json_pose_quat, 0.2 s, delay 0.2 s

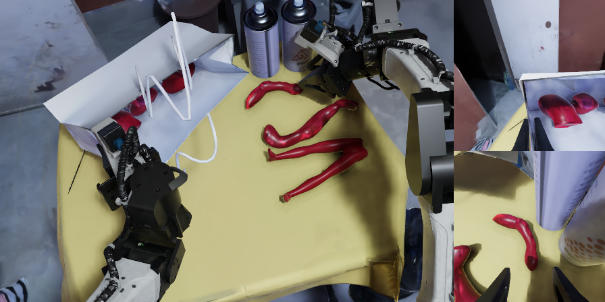R 539 -179 70, 41 68 -61, 82 -57 -8, 45. L 388 201 223, 85 52 -10, 50 -85 -15, 6. Camera 9 -10 861, 45 3 -89, -19 -97 -12
{"right": {"position": [0.539, -0.179, 0.070], "rotation": [0.237, -0.804, -0.399, -0.371], "gripper": 0.045}, "left": {"position": [0.388, 0.201, 0.223], "rotation": [0.230, -0.727, -0.144, -0.630], "gripper": 0.006}}

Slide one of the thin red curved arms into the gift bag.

{"right": {"position": [0.547, -0.167, 0.049], "rotation": [0.236, -0.805, -0.402, -0.367], "gripper": 0.044}, "left": {"rotation": [0.231, -0.727, -0.143, -0.630], "gripper": 0.000}}
